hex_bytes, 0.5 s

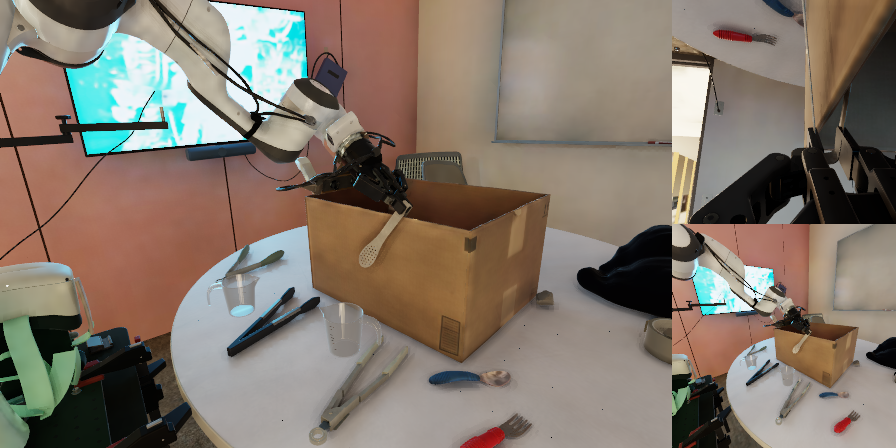R 122 175 677, 52 61 -60, 74 3 67, 18. Camera 460, -1 29 96, 100 5 0

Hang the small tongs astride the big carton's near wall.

899805815800800800F33
